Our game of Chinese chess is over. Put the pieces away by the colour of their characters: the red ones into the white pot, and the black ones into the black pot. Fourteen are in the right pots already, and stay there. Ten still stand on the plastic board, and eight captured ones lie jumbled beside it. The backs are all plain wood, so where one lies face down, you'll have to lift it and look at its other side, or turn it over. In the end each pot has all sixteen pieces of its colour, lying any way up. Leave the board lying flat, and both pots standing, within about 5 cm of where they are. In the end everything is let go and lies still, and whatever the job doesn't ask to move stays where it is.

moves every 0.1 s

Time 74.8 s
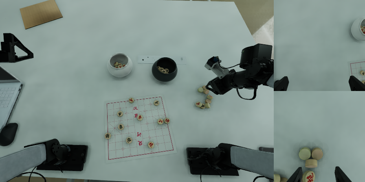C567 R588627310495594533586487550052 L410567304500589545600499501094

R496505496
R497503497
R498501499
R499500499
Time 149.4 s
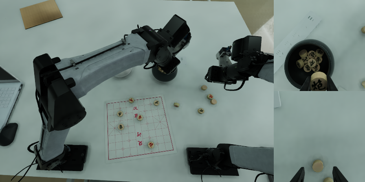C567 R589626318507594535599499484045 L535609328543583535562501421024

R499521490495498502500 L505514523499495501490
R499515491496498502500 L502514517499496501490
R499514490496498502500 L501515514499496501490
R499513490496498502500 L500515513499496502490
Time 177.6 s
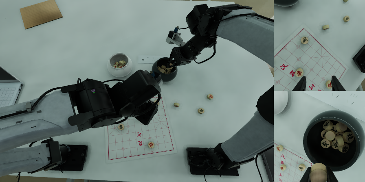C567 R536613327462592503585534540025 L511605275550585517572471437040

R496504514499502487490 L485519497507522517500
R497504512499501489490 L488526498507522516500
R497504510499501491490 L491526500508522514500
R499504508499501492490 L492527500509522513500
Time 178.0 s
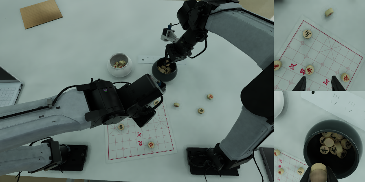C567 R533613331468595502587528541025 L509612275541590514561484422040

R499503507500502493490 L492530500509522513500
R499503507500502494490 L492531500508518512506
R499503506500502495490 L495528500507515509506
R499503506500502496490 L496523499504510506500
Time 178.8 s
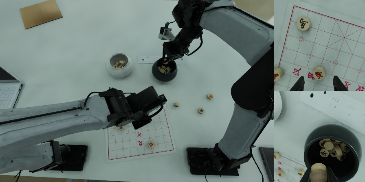C567 R531613334472596501588526540025 L505628275529595515542501409046

R501502503501501497490 L498508499
R501503503501501497490 L498509498498500502500
R501503502501501497490 L497509498498499502500
R501502502 L497508498498499502500
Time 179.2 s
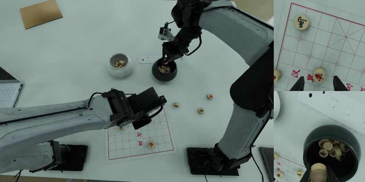C567 R532614334474597501589524540025 L505630275528595515542502409046

R501501502 L497508498498499502500
L497508498498499502500
L497507498498499502500
L496508498497499502500
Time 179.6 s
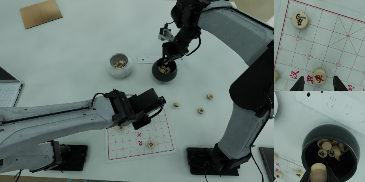C567 R532614334475597501589522539025 L505632274527595514542502409046

L497506498498499502500
L497504498
L498503498
L498502498
L497502498
L497502498
L498502498
L498502498
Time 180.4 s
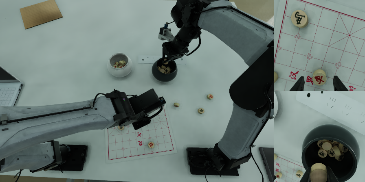C567 R532614334475597501589522539025 L505633274526596514542502409046

L498502498
L498501498
L498500498
hold
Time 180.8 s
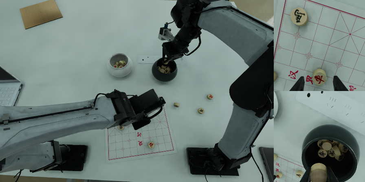C567 R532614334475597501589522539025 L504633274525596513542502409046

hold
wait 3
R500509499498500500490 L499506499499500501500
R500518499495500499490 L498512498498501503500
R500526498493500498490 L497516498497501504500
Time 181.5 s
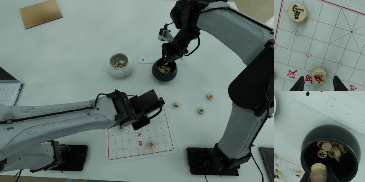C567 R532617334476597499589523539025 L503635274523597512542501409046

R501530497492500498490 L497518498497500505500
R501527496493500498490 L498514499498500504500
R501522497494500499490 L498510500
R501517498496500499490 L499507500499500502490
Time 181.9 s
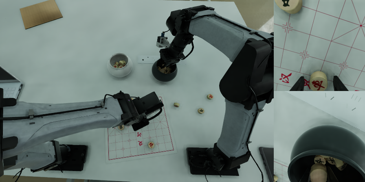C567 R532625334478597492590523537025 L502639273518598510542501409044

R501513498497500499490 L500506500499500501490
R500508498498500500514 L500506500499500501472
R500505499499500500513 L500504501500500501477
R500490500503500501509 L500495501499500501488
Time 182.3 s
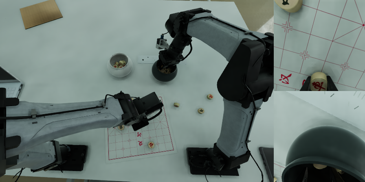C567 R532627333478597491590523537036 L502640273518598510542502409024

R499475502506500503500 L499486502499500501490
R502459499509500503500 L497474513499498500490
R506443495512500504500 L495462525499496498490
R516447485512503503500 L494458535499493496490
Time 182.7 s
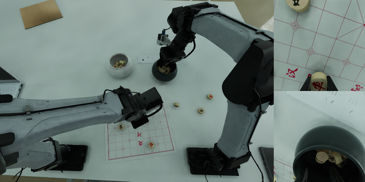C567 R532619334476597498590523538036 L501636276516598508545500411024

R525462473510505501500 L491457540499492495490
R533485467508507498500 L489462538499492495490
R535498471508509497500 L488466536498492495490
R535502476511510496500 L488468537498492495490
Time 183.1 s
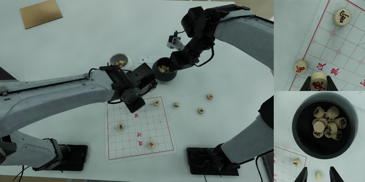C567 R541614320478597502592520534036 L496627289518598508556496417024

R534501480513511496500 L489469539498491494490
R534500481515511496500 L490472540498491494490
R534501483515512496500 L489478539497491495490
R534503482515512496500 L488483539496491496490
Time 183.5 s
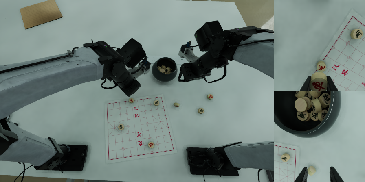C567 R550616312481598511595515527036 L493620301522597509565492424024

R534505482515512495500 L488487539496490497490
R534506481515512495506 L487488540496490497490
R534506481515512495506 L487488540496490496490
R534507481514512495505 L487489541496490496490
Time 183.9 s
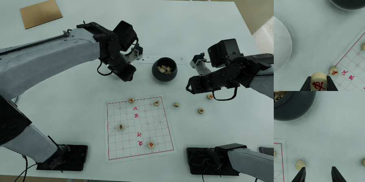C567 R561620301487596524598509517042 L488616316524597508574487434024

R534507480514512495500 L487491541496490496490
R533508480513511495500 L488492539496490496490
R532509480512510495500 L487494538496491496490
R527510483510509495500 L488494533496492496490
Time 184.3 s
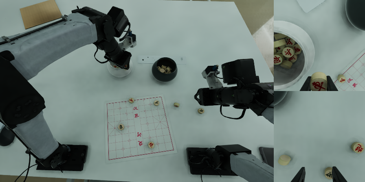C567 R570624292494594534600504506043 L484615329526596508581483443024

R523511485509507495500 L489495530497493497490
R516507493507504496500 L493496518497495498490
R513508495506503497505 L495497515498496498490
R511509496506502497505 L495497514498497498490
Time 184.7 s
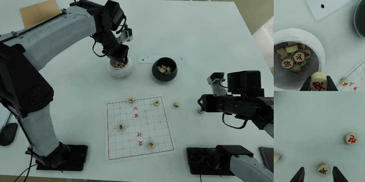C567 R574627288497593538600502501047 L482614335527596508583481448024

R508509496505501497500 L496497514499497498490
R506509498503500497500 L494497515499497498490
R505508501502500498500 L494498513499497498490
R505508501 L496497512499498498490
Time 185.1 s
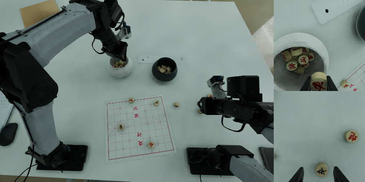C567 R575629287498593538600502500048 L481614339528596507584480450024

R505510499500500498500 L496498512
R504509499 L496498512499498498490
R504508499500500498500 L496498510
R504508498 L496498509
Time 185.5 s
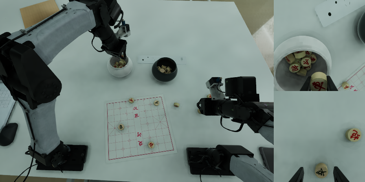C567 R575631286498593536600502501048 L480614341528596507585479452024

R504508499500500498500 L496498509
R504509498 L497498510
R504509498500500498500 L496498510
R504506498 L496499508
